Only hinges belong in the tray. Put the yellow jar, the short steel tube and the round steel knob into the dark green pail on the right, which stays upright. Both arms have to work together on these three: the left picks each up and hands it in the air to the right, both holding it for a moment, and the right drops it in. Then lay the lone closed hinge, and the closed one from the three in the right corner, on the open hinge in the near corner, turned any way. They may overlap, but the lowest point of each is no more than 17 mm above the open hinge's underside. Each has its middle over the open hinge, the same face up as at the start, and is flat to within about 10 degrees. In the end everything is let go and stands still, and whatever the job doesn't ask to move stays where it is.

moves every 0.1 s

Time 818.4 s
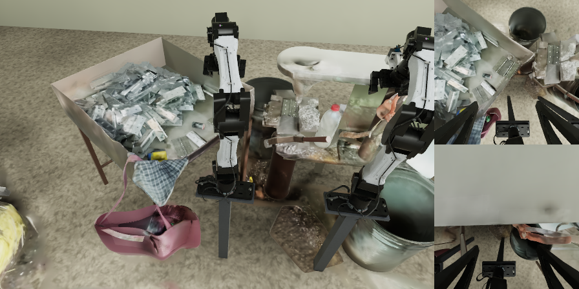C546 R646653459507590543599499486095 L511651480508588547599499485094

L494504498500496500478
L489507497499492500478
L478513494498484500488
L469515491499478500500
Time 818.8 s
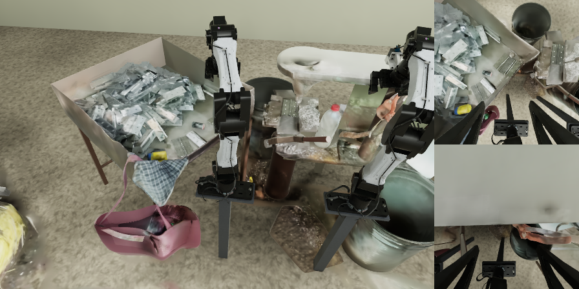C546 R646653459507590543599499486095 L508655479505589544600498493073

L463517489500474500500
L462517488501473500500
L463516489501473500500
L463517490501472501500
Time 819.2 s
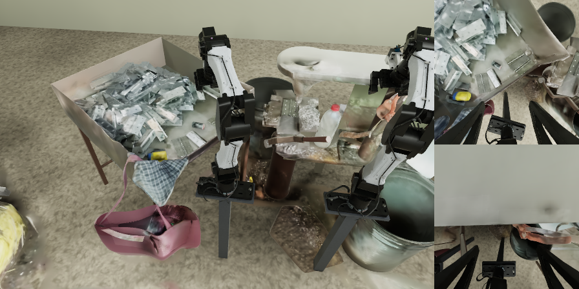C546 R646653459507590543599499486095 L498661475496591542599497516073

L463518490501472501500
L463519489501472501500
L462518488501472501500
L462518487501472502500
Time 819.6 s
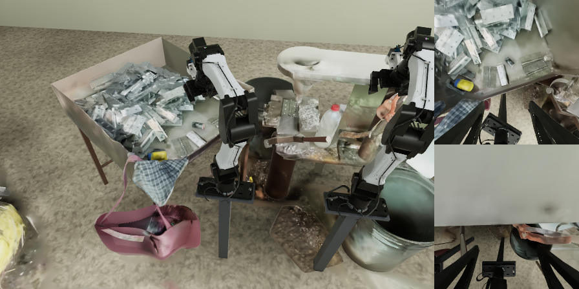C546 R646653459507590543599499486095 L487671471484592536589498545073

L463518487501472502500
L463519486501472503500
L463519485502471503500
L463519484501471503500
